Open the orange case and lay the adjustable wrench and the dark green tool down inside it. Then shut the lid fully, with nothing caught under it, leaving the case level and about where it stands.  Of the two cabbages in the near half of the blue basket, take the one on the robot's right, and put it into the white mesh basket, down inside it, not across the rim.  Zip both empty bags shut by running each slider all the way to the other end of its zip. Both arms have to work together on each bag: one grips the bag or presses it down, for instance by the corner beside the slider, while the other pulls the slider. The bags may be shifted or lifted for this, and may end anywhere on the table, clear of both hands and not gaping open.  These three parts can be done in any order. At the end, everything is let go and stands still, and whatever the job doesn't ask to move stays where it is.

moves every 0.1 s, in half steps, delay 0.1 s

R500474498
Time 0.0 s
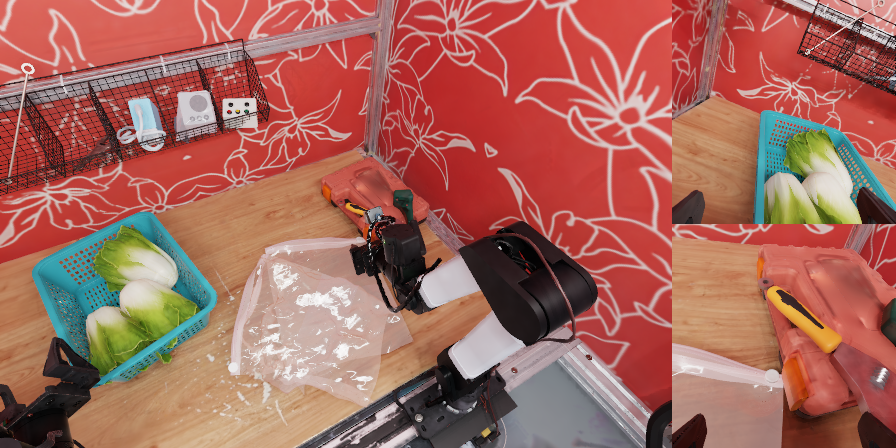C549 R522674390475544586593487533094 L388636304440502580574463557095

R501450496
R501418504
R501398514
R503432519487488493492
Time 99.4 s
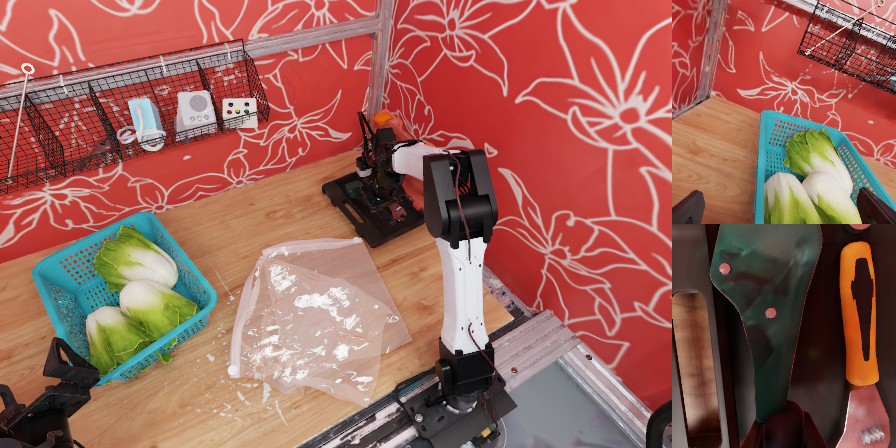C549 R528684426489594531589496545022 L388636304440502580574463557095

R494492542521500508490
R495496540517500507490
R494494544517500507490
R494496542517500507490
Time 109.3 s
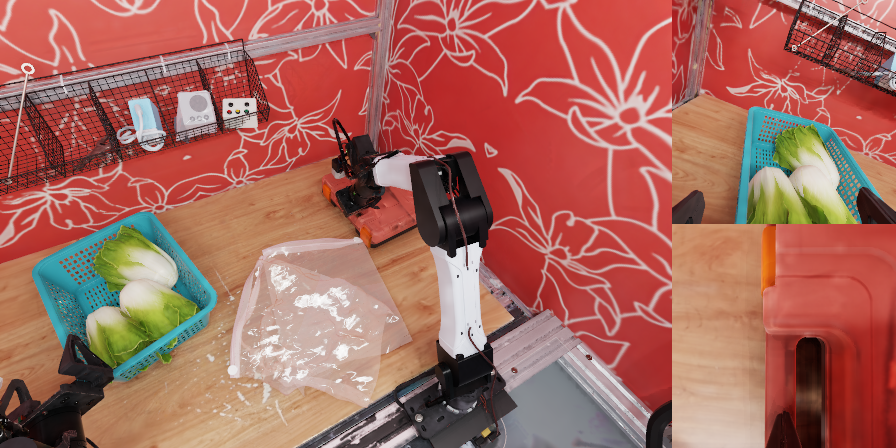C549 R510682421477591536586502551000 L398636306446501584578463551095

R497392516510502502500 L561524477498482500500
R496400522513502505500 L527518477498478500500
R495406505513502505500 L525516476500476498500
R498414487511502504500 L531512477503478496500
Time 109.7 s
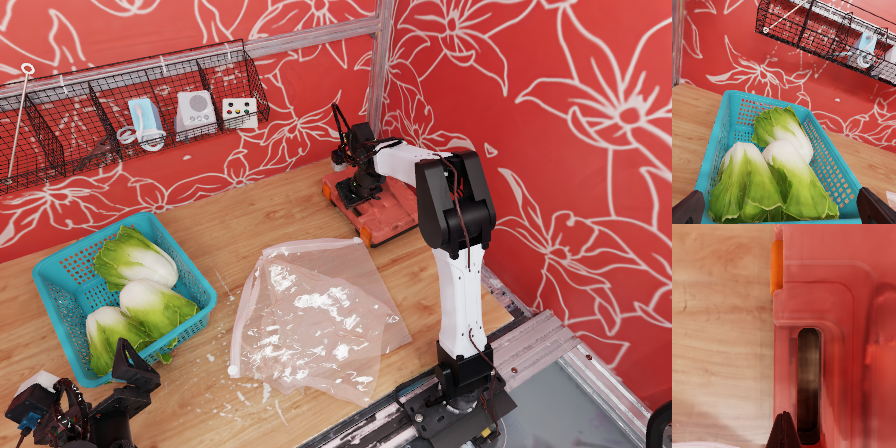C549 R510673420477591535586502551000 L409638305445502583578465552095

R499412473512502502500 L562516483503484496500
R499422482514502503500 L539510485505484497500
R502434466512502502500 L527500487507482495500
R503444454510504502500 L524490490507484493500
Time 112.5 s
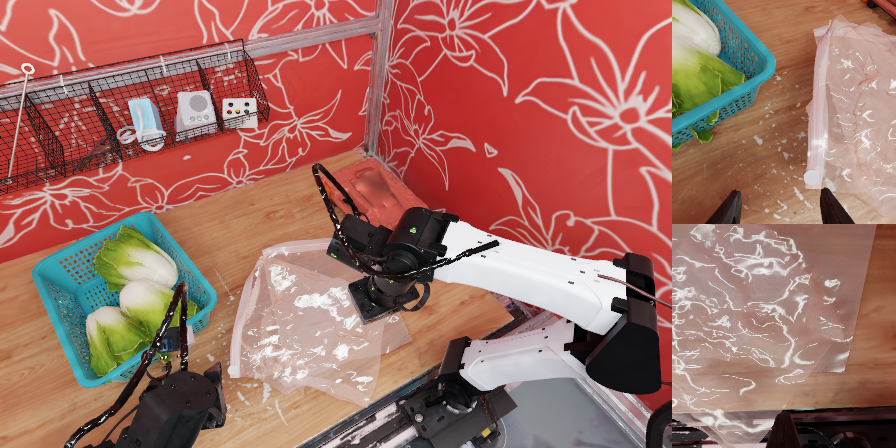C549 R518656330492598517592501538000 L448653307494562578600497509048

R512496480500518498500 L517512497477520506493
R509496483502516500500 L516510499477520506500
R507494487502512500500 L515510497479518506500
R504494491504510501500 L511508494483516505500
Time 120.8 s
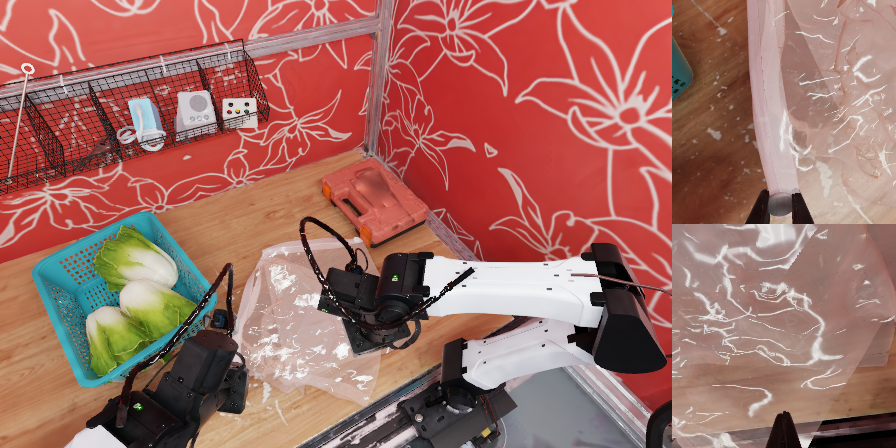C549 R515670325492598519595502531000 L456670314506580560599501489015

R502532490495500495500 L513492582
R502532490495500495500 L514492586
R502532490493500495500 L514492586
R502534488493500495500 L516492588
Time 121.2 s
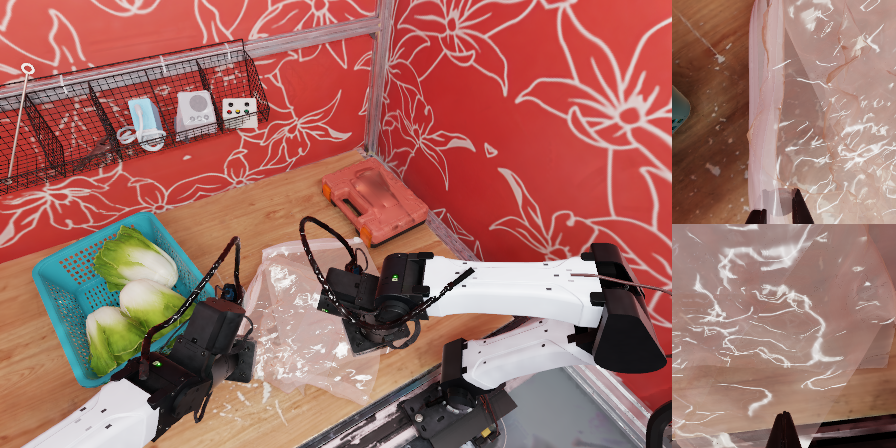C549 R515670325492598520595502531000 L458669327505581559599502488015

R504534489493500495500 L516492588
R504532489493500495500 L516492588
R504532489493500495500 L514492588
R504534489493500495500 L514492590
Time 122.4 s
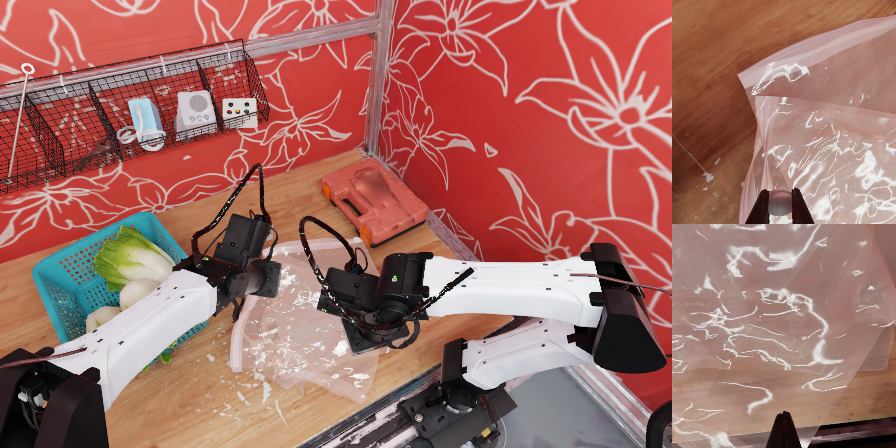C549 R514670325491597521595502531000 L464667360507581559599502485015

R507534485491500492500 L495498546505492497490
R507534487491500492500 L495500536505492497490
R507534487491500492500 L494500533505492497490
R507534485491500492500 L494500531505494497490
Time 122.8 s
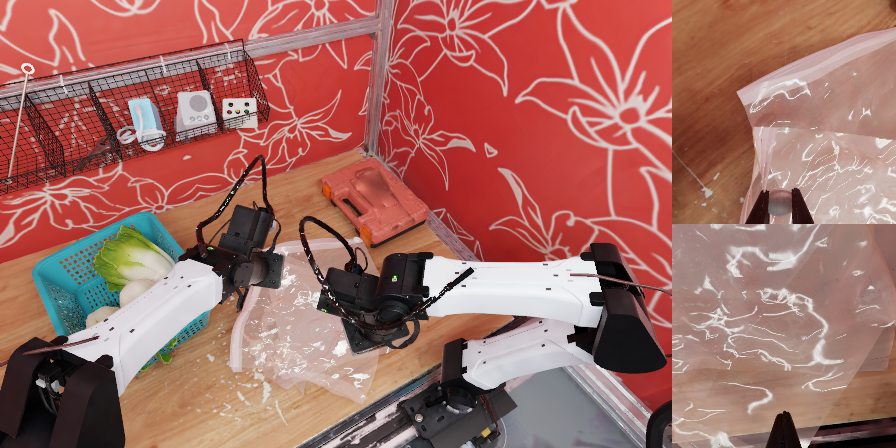C549 R514670325491597521595502531000 L465667364507581559599502485015

R507534485491500494500 L493500535505494497490
R507534485491500494500 L495500536505494497490
R507534485491500492500 L495500536505494497490
R509534485491500492500 L494500531505494497490
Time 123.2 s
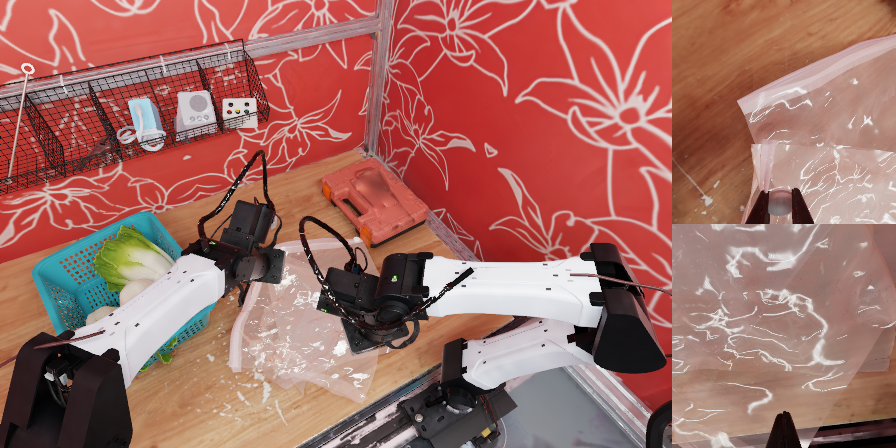C549 R514670325491597521595502531000 L466667367507581558599502486015

R509534485491500492500 L493500525505494497490
R509534485491500492500 L492502521505494497490
R509534485491500492500 L492502519505494497490
R509534485491500492500 L494502519505494497504
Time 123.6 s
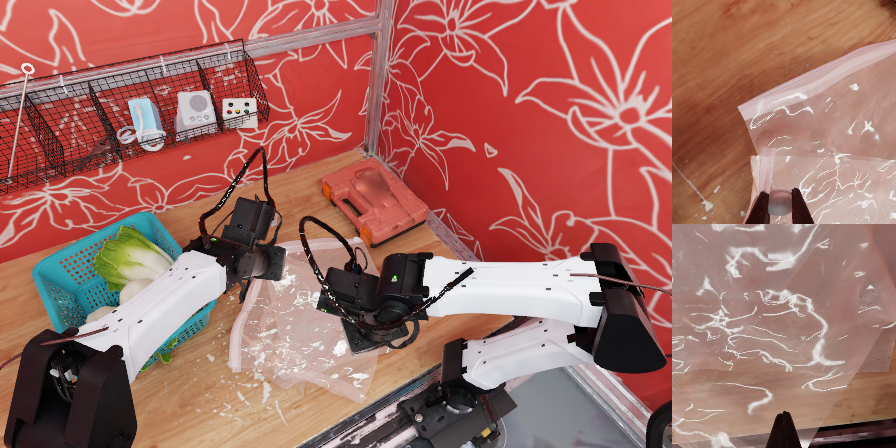C549 R514670326491597521595503531000 L465666368507581559599502486015

R509534485491500492500 L492502519505494497490
R509534485491500492500 L495502517504494499495
R511534484489500492500 L495502515504494499495
R511534484490500490500 L496502511504494499495
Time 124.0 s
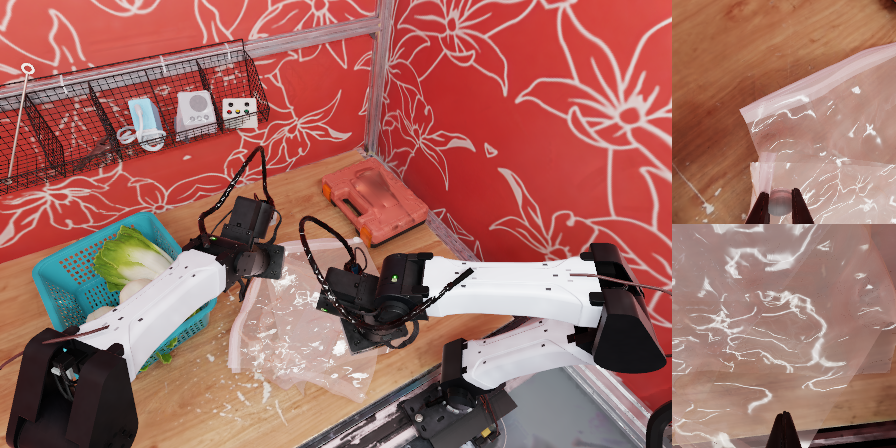C549 R513670326490597521595503530000 L465666369507581559599501486015

R511534484490500490500 L496502509504496499490
R511534484490500490500 L497502507
R512534482489500492500 L497502507502496498504
R511534484489500492500 L497502507
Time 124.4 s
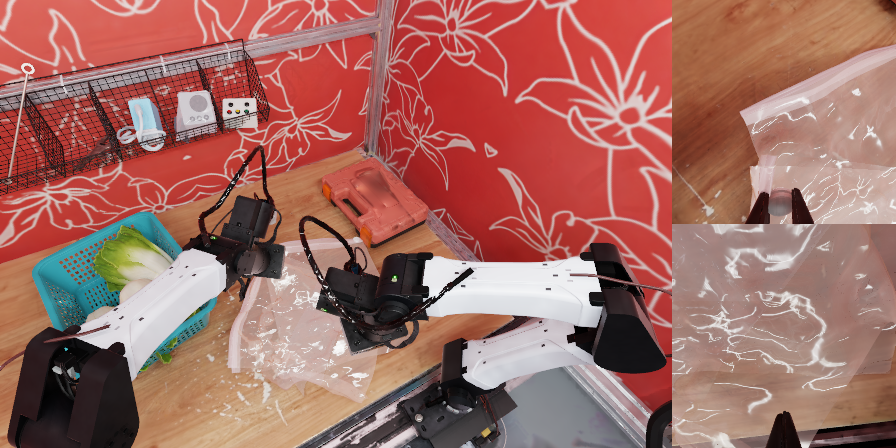C549 R513670326490597521595503530000 L465666369507580559599501486015

R512534482490500490500 L497502507502496498490
R514534482490500490500 L497502506
R514534482490500490500 L497502504
R514534482490500490500 L498502502
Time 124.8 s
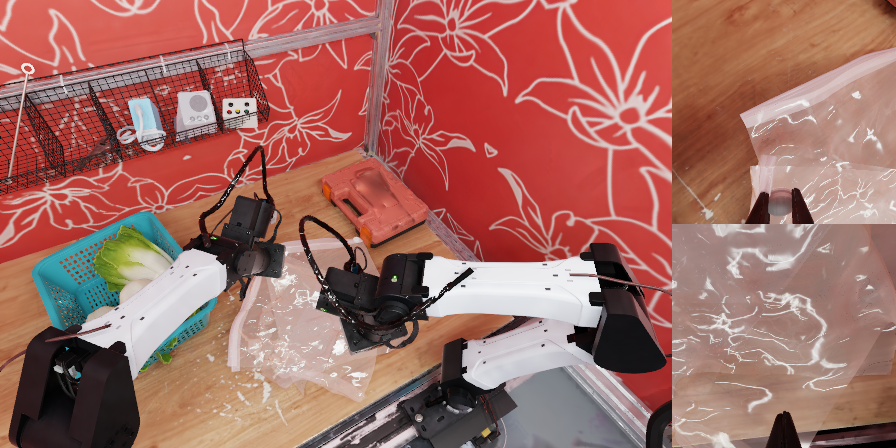C549 R513670326490597522595503530000 L465666370507580560599501486015

R514534480488500490500
R514534480488500490500
R514534480488498490500
R511510484488498490500
R508484487488498490500
R505456493488498490500
R501432496489498494500 L501502496
R506440501493500493500 L510508478491512506490
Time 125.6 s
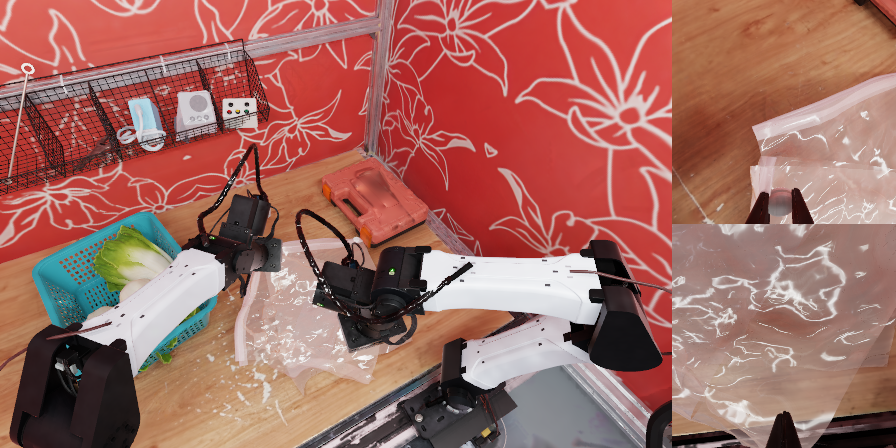C549 R511662326489598519595505530000 L462665374504576565600498496015

R534456514494498491500 L516512470489516506504
R560472529494498487500 L516514470489516506500
R567474535494498489500 L511512474489514506490
R566470537495492493500 L510506478491512504490
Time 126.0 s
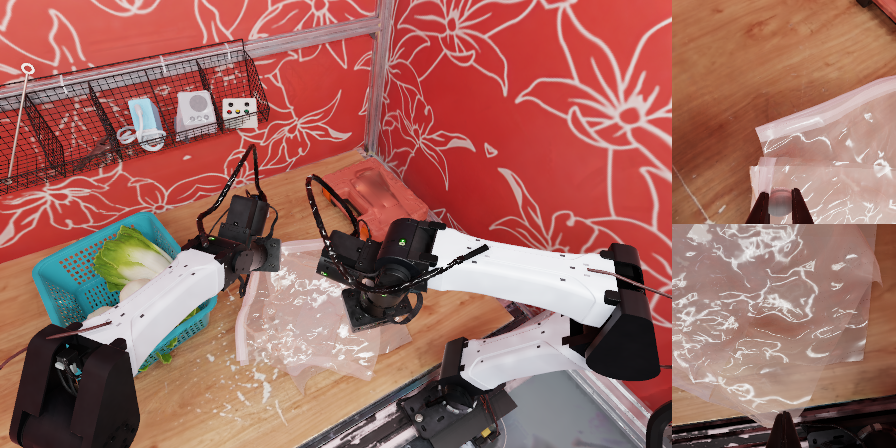C549 R518656332493598519597502526000 L463667372504578562600500492014

R564472538497488495500 L509500483493508503504
R570478542495488495500 L504498489496506501500
R548486525495486495500 L502498488496504501500
R544484525494482497500 L502498488496504501490
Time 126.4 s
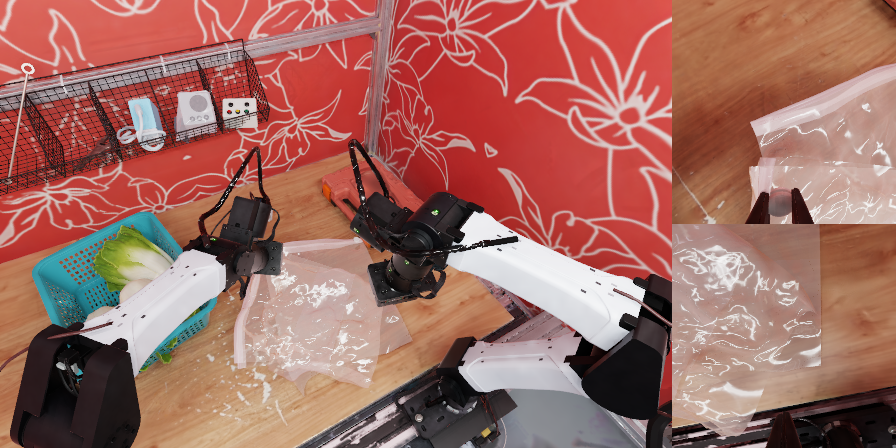C549 R529652339495598518597501524000 L464667371506578562599501490014

R545482531496482499500 L502498490
R559478546496488499500 L500498492498500502504
R541484530498486500500 L499498496
R535488533496482499500
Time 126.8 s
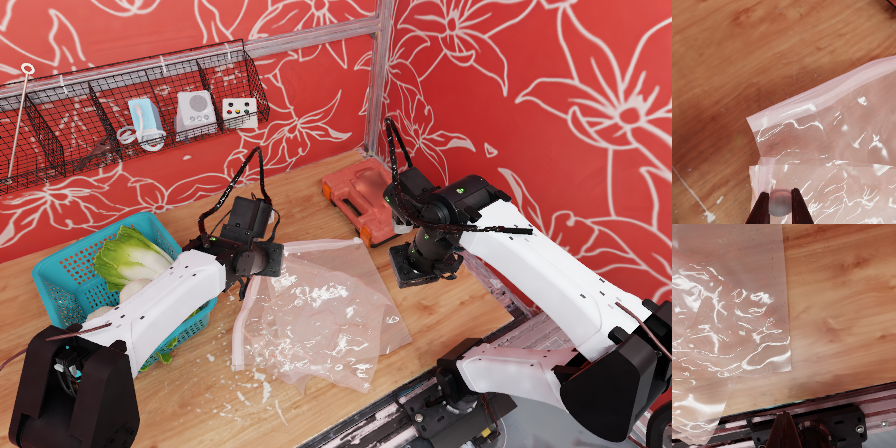C549 R538649346496598519597500522000 L464667370506579560599501488014

R535490541494482501500
R539488550494488501500 L498498502
R534490557502498502500 L497472504
R523492559506508503500 L498446502
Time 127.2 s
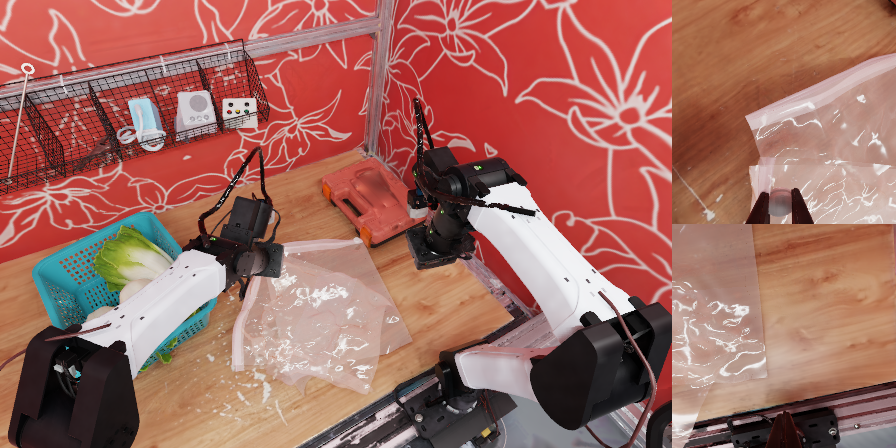C549 R545647353497598518597499524000 L464667370506580560599501488014

R520494569511522504500 L494418497
R515494580515532505500 L496394499509496498500
R508498565514528503500 L495406503511496496500
R509498571516534503500 L489420484513480496500
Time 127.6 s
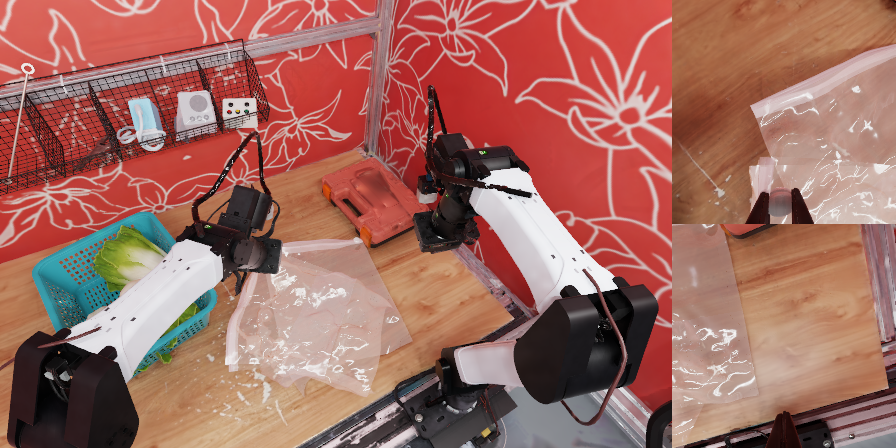C549 R548646362498597522599499513000 L464659367505583556599502488014

R512498579516540501500 L482436464513464496500
R517498593518548501500 L476456445513450496500
R520498599520552502500 L472468434513442496500
R517498574518540501500 L471476462515452495500
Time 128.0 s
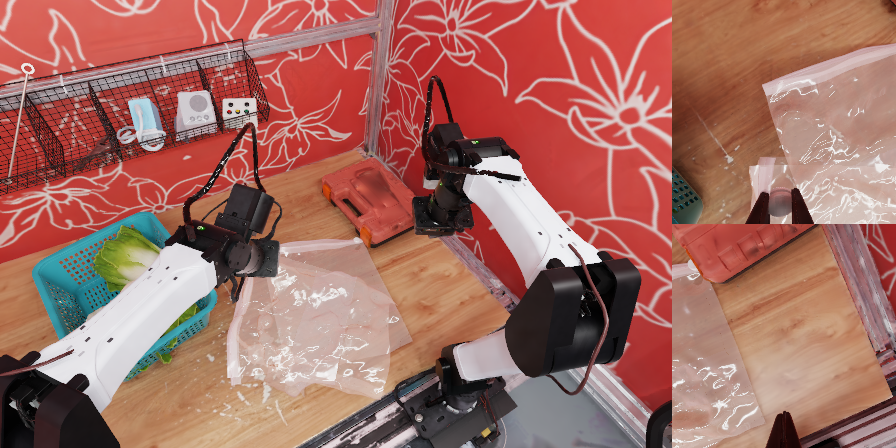C549 R549646372503596528600499494000 L462654356496583555600504502014

R515496570518540501500 L464478465517448495500
R517496572518540501500 L463480460517444495500
R515498562514534501500 L467480471517454497500
R512500545510524500500 L464478465519452497500
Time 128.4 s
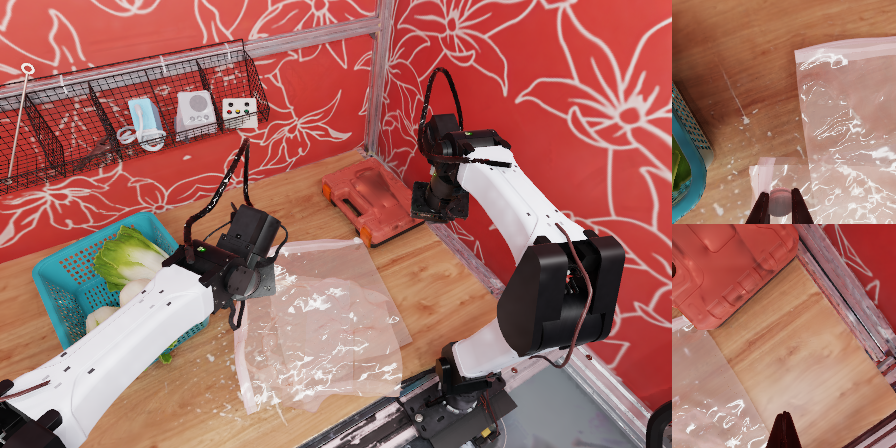C549 R551646381508594533597500477000 L458655346483583553597506522014

R508500524506514499500 L457480457519448497500
R507498518506508499500 L459484468517456497500
R505498515504506499500 L456484465517460497500
R505500515504504499500 L448486462517462497500
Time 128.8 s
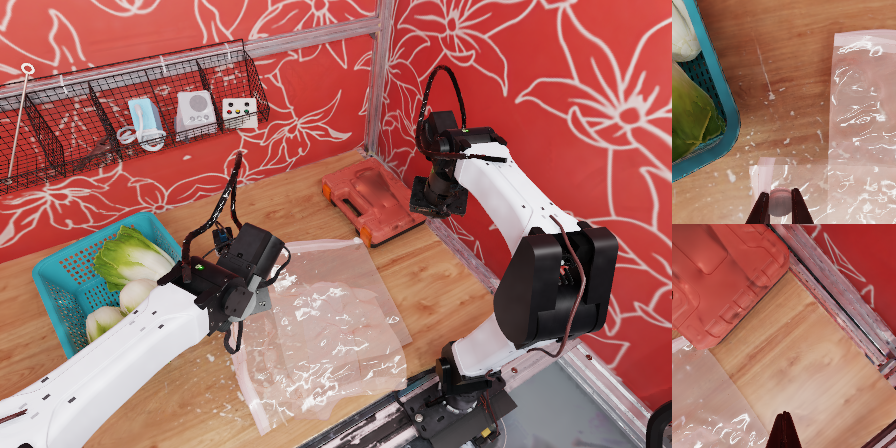C549 R551646383509593535596501473000 L453655339474582551593506538014

R504500513 L442490450515462497500
R502502509 L436488449517462497500
R501502504 L434490451517460497500
L432494451516460499500
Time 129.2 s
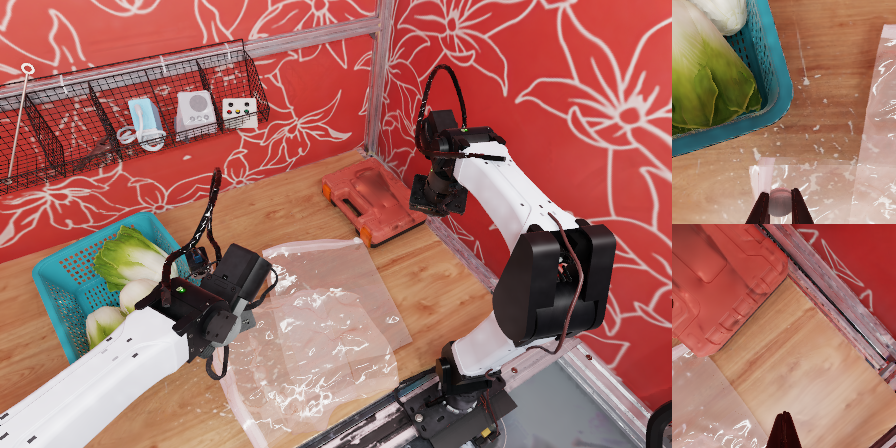C549 R551646384510593536596501472000 L445656327467582547586506550014

L449494470514468501500
L442496471514468501500
L435498467514466501500
L427502456514464501500
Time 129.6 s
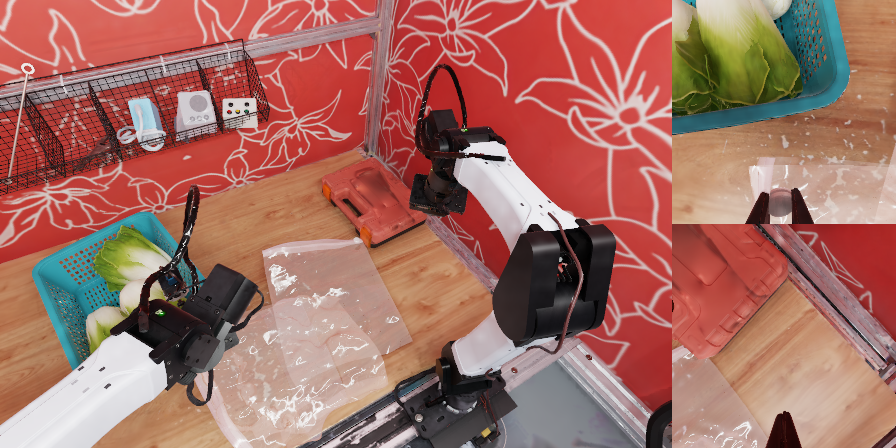C549 R552646384510593536596501471000 L436657317461582542579506561014

L423502455516470501500
L423504457516476501500
L436504472514482501500
L444502483516486501500
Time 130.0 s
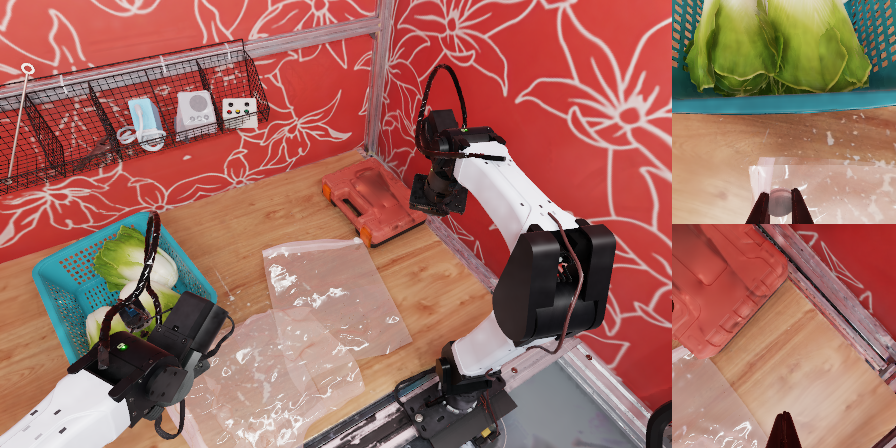C549 R552646384510593536596501471000 L426660308457582539573506568014

L451502491516490501500
L451506489514492503500
L464500497514494501500
L476504510512496500500
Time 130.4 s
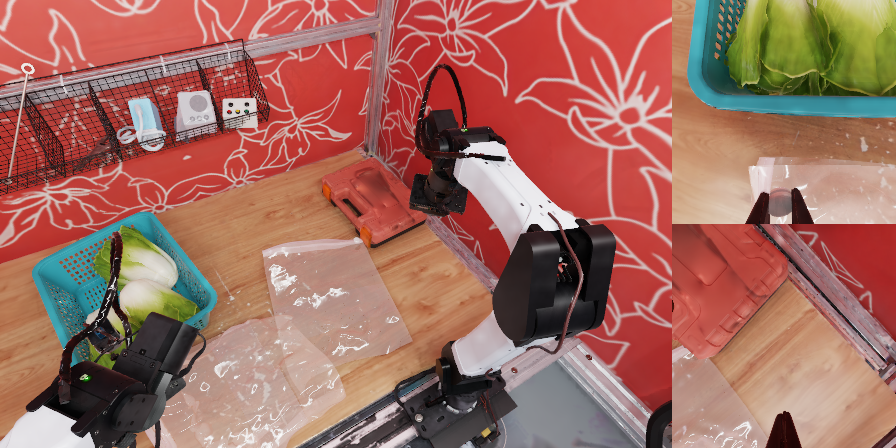C549 R552646384510593536596501471000 L418661302455581538570505571014

L481510517512496500500
L485514517512496500500
L488514520512496500500
L492510523512498500500
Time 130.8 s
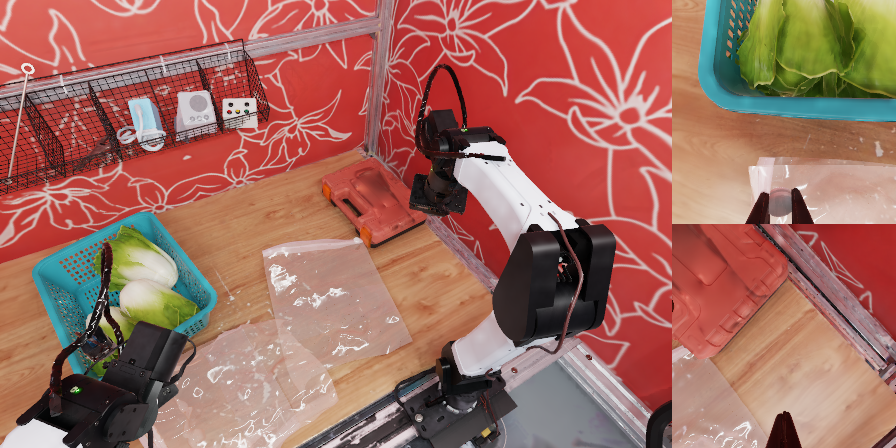C549 R552646384510593536596501471000 L417664302455580539570505571014

L492512523510498500500
L490516521508496500500
L490518519508496501500
L491514517506498501500
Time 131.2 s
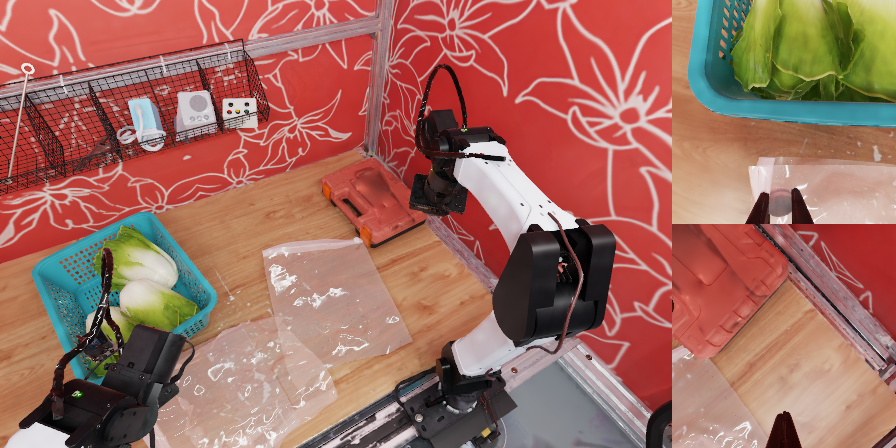C549 R552646384510593536596501471000 L416666303456580541570502571014

L491510515506498501500
L492508513
L492506511
L492506511
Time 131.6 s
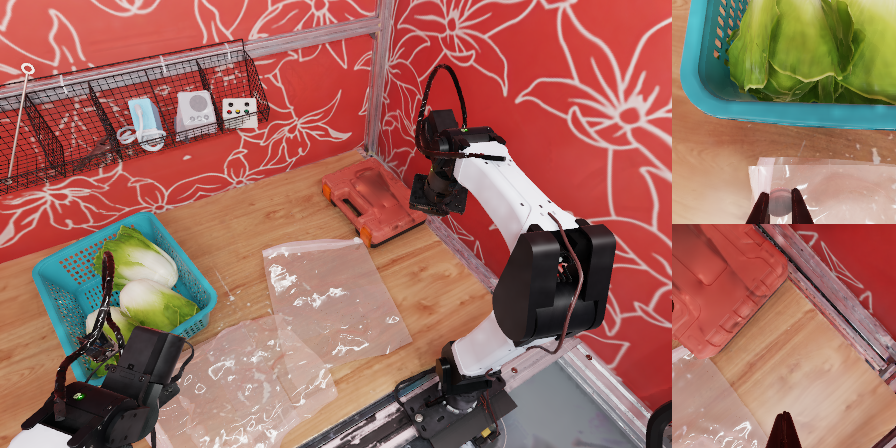C549 R552646384510593536596501471000 L416666304456580541570502571014

L492504511
L492504509
L495502507
L497502506
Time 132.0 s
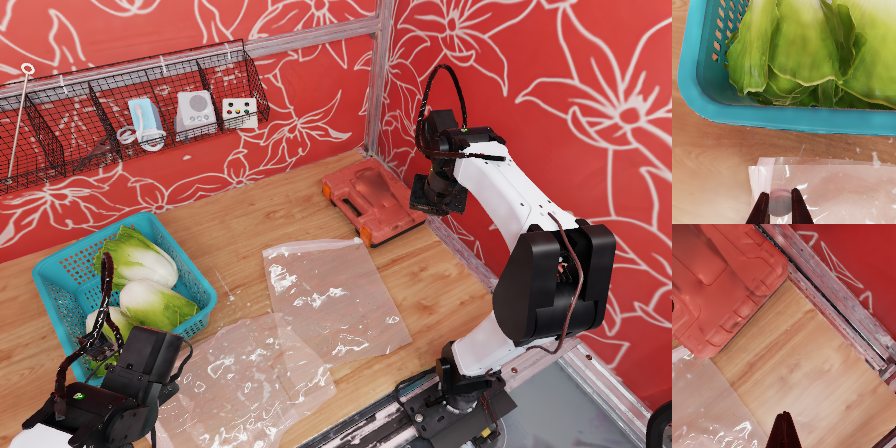C549 R552646384510593536596501471000 L416667305456579542570501572014

L497500504
hold
L496498499
L496498497
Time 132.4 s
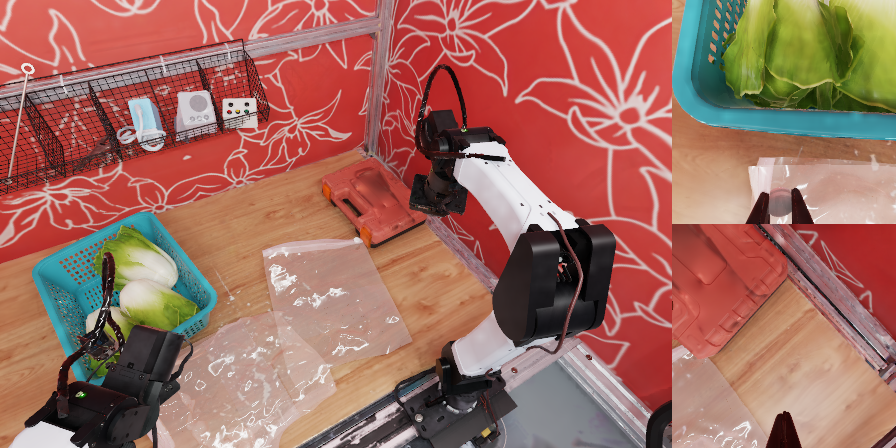C549 R552646384510593536596501471000 L416667305455579542570501572014

L496498497
L496498497
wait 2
L498500498500498502521
L498500498500498502521
L500500500500500500514
hold
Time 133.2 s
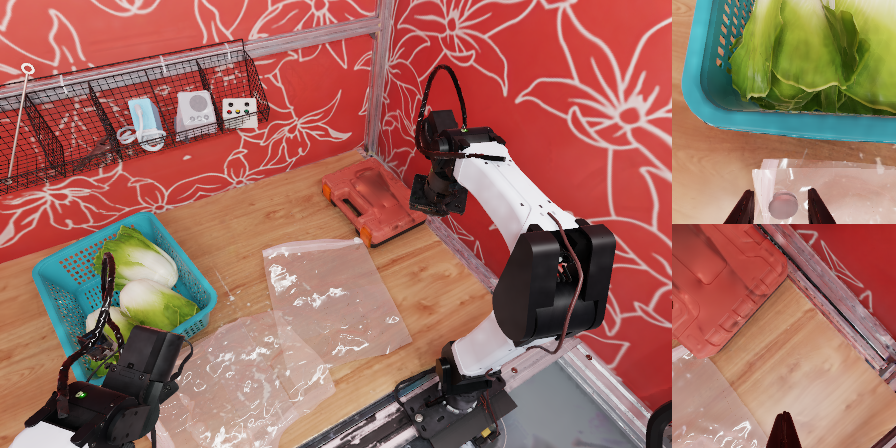C549 R552646384510593536596501471000 L415667305454578542569503572034

L506502503
L506500503
L506474499
L509446498
L514418499
L520396504505500497500
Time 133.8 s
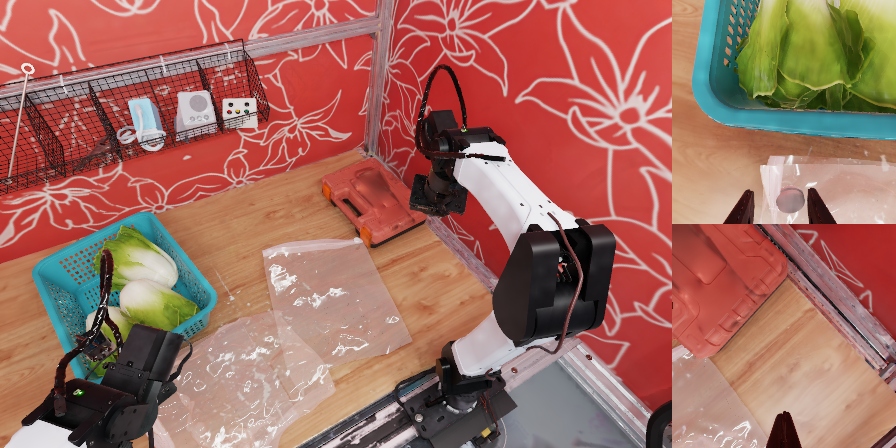C549 R552646384510593536596501471000 L415663304453579540569504572034

L519412497
L527432497498508498500
L536448501494518499500
L558462515492532500495
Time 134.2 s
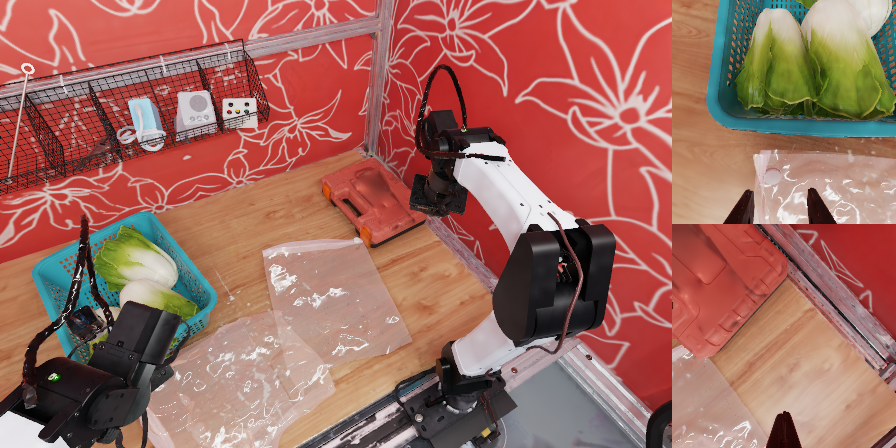C549 R552646384510593536596501471000 L420650306456578544573502569033

L576474528490544498495
L587490535486550497494
L592496540487554495500
L573494532493542495500
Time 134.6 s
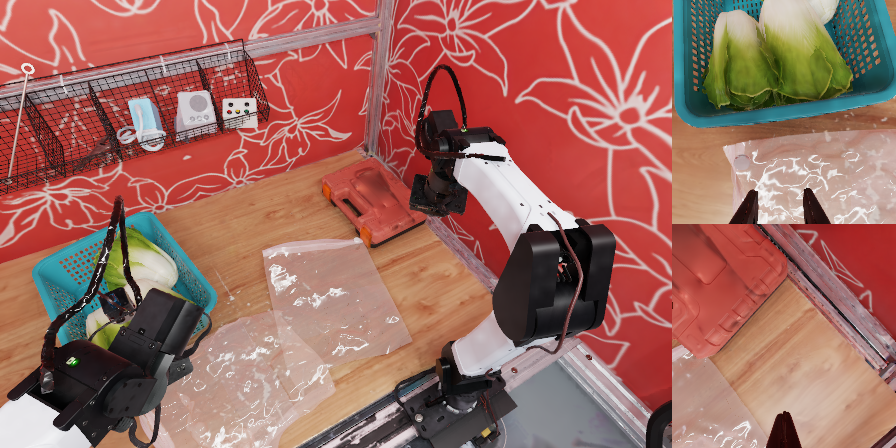C549 R552646384510593536596501471000 L430650310464581546584508553027

L577492535495542493500
L584488540495546493500
L574486538498538491500
R479508504 L582488542498542491493
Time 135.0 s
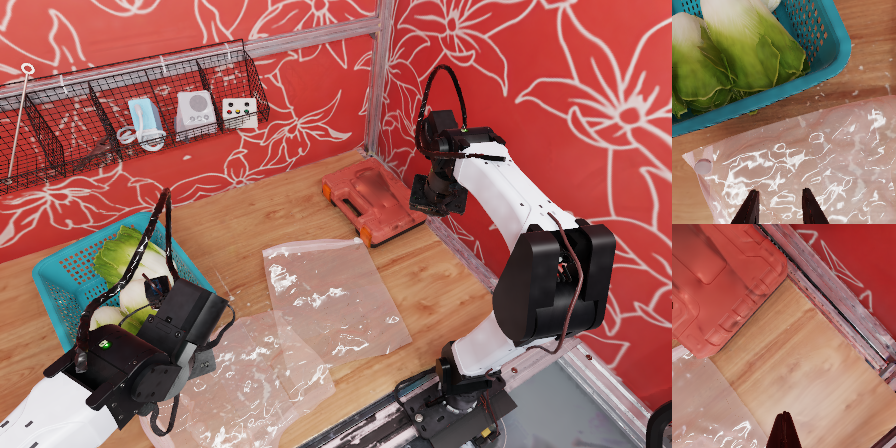C549 R552646384510593536596501471000 L440651314472584547593511536027

R458516508 L588488541498546491493
R462516509 L579486537500540492500
R446524514 L577486537500538490500
R439528519 L575486536498538491500
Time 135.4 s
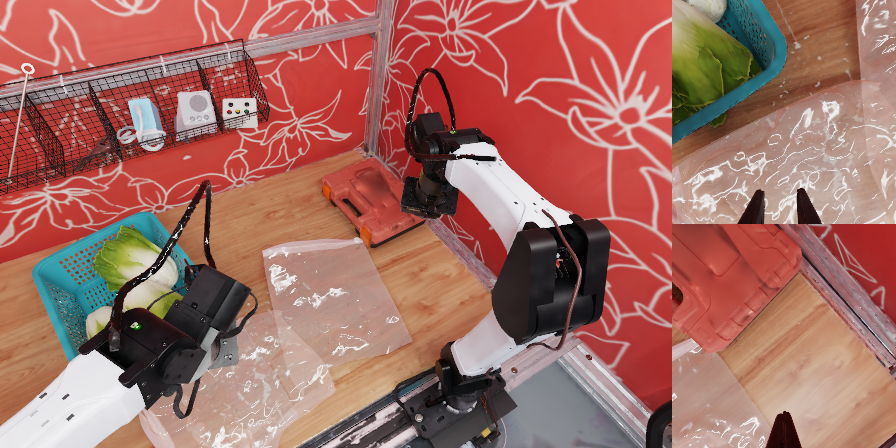C549 R546648384509593534596501473000 L449652317481586547598511519021

R427530523 L578484539498540489500
R422534524504506501500 L584486538498542491493
R424534526504508501500 L583488536498542491493
R421530528506508499500 L585486536498544491500
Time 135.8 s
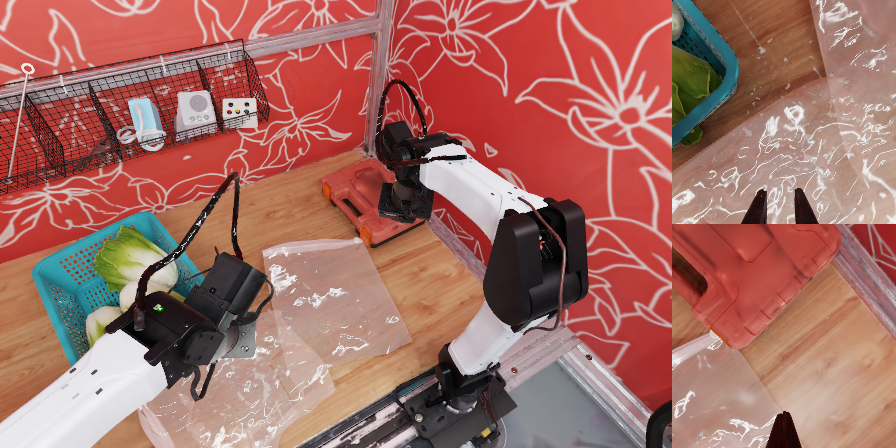C549 R532656385509594532597499474000 L459652322490588546599511500015

R417528529508508500500 L587488537496544489500
R414520533510508500500 L587488535496544489500
R416514537512508502500 L586488532496544489500
R426516539511514504506 L591490533496548491494
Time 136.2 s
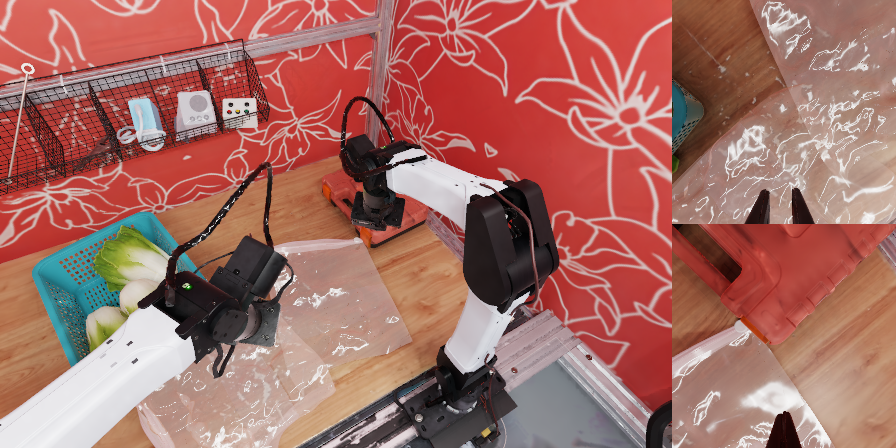C549 R519662387510594531596498474000 L469653328500590544598509482013

R436520539511518504506 L599490535493554493494
R457512533510516502506 L581492525493544493500
R468508529509526504508 L583494522491546492500
R477504526509536506507 L586496520489550494500
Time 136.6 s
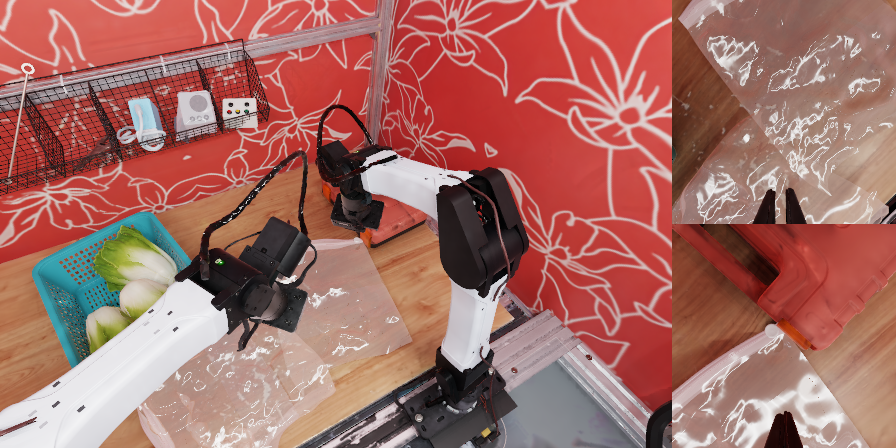C549 R514666390511594531595500467005 L479653332508591540593508465008

R481500523509532504500 L574492518493542493500
R484506519506536503507 L575506514491546492500
R486510518506542503507 L570516507489550494500
R486514520503548505511 L576532518491544492493
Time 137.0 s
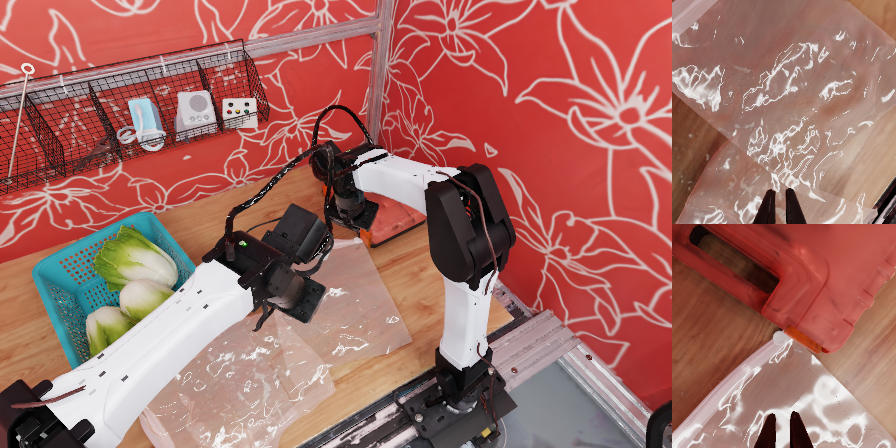C549 R511667392513594531587504451014 L488654336515593534585506447008

R488518518503552505507 L576552518493536493493
R492512513504538503500 L556542504493526493500
R494512511502536502507 L550544505498518491500
R494510511502538502507 L545546510504512489500
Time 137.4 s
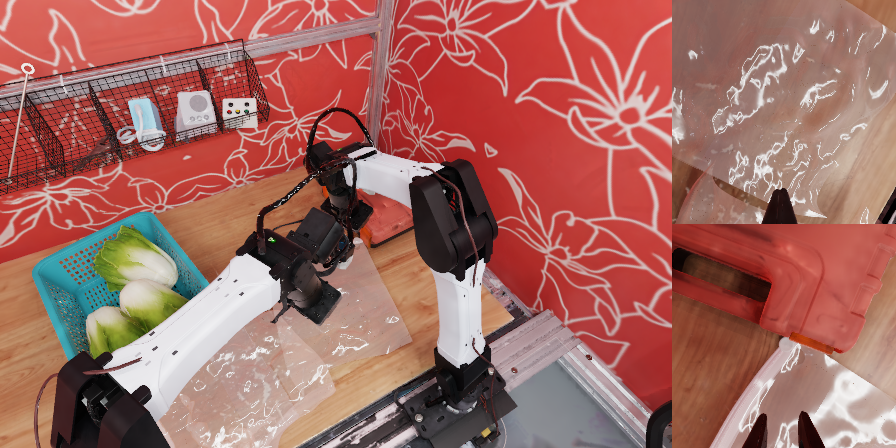C549 R510670394516595528575507435023 L494664337517595527578504437000

R493510515502534500500 L541546512507508487500
R494514511502534500507 L537562509504508489500
R497514507500532500507 L538556513504506489500
R496510509502530500500 L538552515504506489500
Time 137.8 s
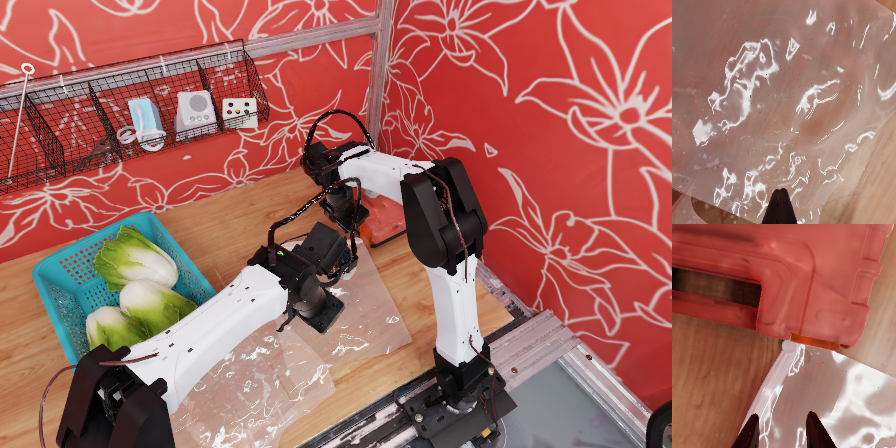C549 R509672396518595526564509423033 L495673337518595527577504436000

R496508509502524498500 L536546513504506489500
R499504506500516498500 L533540510502506488500
R501502504501510496500 L531532508504506489500
R502502502501506496500 L531526508502506488500
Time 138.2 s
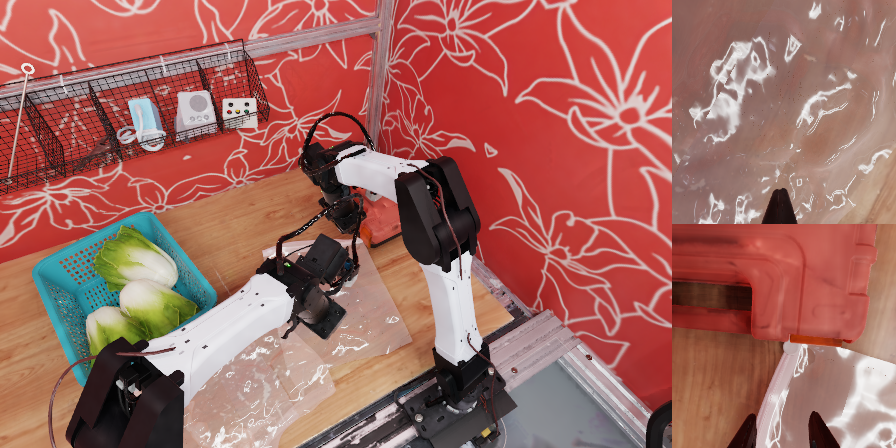C549 R508673396519595524556510418033 L496680338518594528577504436000

L529526506502506490500
L529522506502506490500
L528524503500506492500
L528524501500506492500
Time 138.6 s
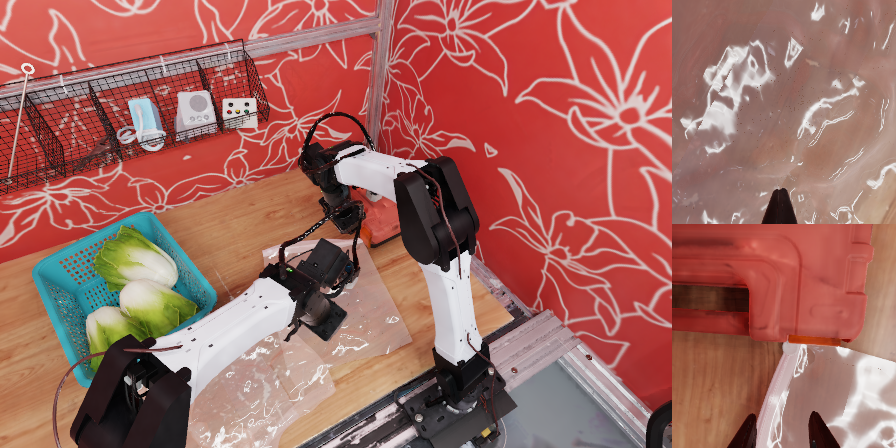C549 R508673397520595524555510417033 L497683339519594529577504436000

L526522501500506492500
L525516499500506492500
L525510499500506492500
L524508500500506492500
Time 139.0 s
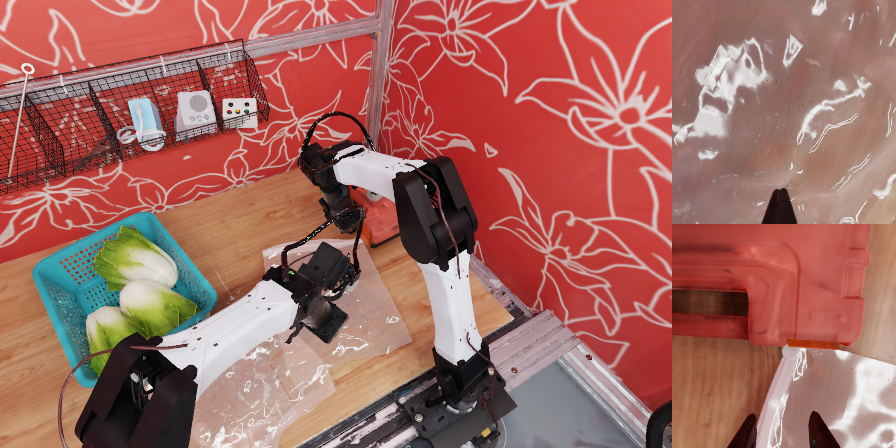C549 R509673397521595524555509417033 L497684339519594529577504436000

L525508499500506492500
L523508498500506492500
L523508498500506492500
L519508497499504494500
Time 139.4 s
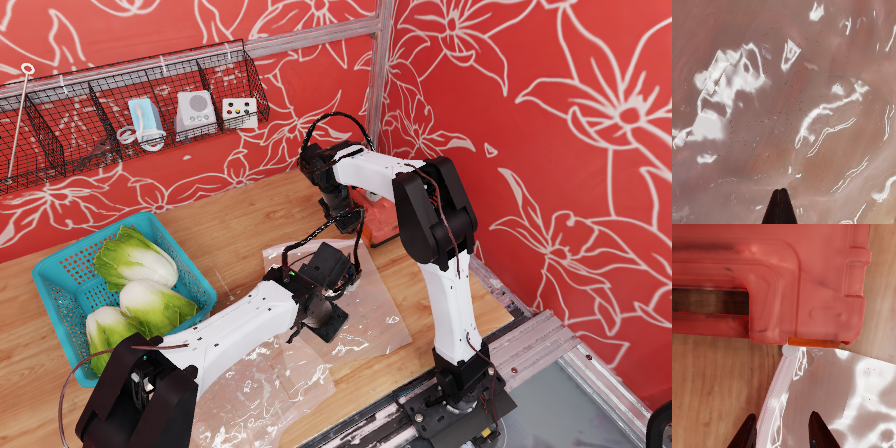C549 R508673397521595524555509417033 L498685339521593529576503436000

L513506498
L506502499
hold
hold
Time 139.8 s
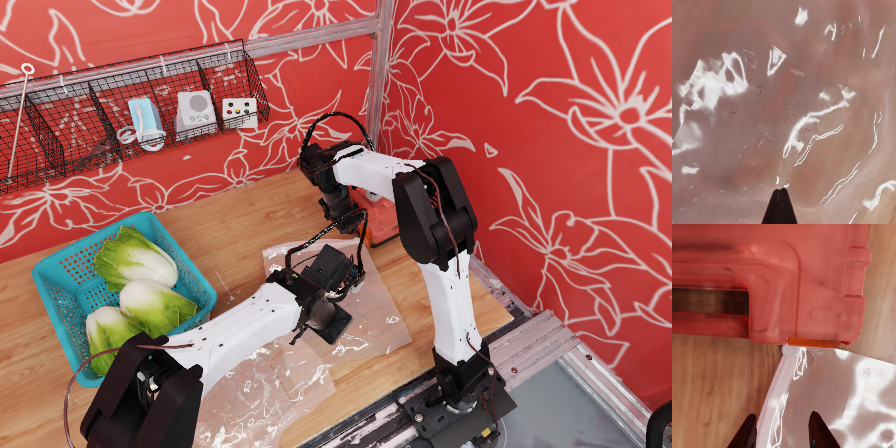C549 R508673397521595524555509417033 L500686339523593528576501435000

hold
hold
R505518505498508500500 L500510498
R511538508498516500500 L501520494
R518556512498522500500 L501526494
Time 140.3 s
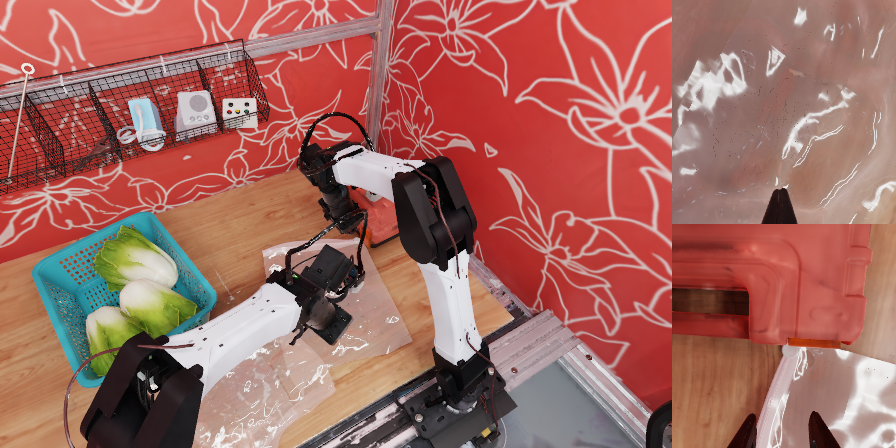C549 R508675397522595523554508416033 L500687339523593528576501435000

R522560512500526500500 L503526496
R522546510502522500500 L504514501
R525542509502520500500 L503514505
R523538508502518500500 L504512503
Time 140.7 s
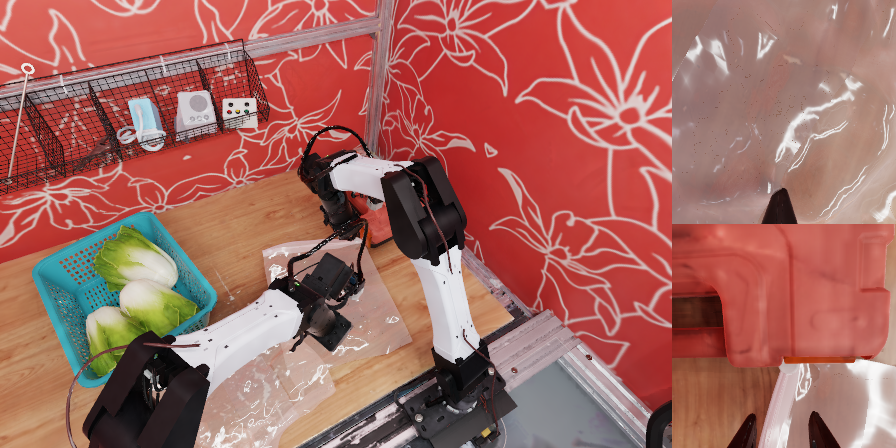C549 R509682398524595521546508412033 L500690337523593528575501434000

R521534506500514500500 L504512503
R523534506500510500500 L502514502
R524532504500508500500 L502514502
R524530504 L500516502
